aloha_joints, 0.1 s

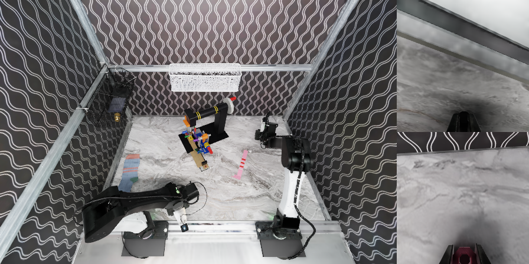R joints -5 132 79 16 0 0, 583 -355 17, 79 -7 -60, -9 -100 0, 22. L joints -60 73 30 -45 -7 97, 101 167 17, 12 5 -99, -39 92 0, 10. Camera -125 62 900, 63 0 -78, 0 -100 0
[-1.056, 1.279, 0.524, -0.791, -0.126, 1.687, 0.10, -0.085, 2.306, 1.385, 0.276, 0.008, 0.001, 0.23]

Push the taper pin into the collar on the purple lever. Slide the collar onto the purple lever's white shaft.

[-1.064, 1.278, 0.523, -0.789, -0.134, 1.678, 0.00, -0.088, 2.300, 1.376, 0.270, 0.006, -0.003, 0.00]
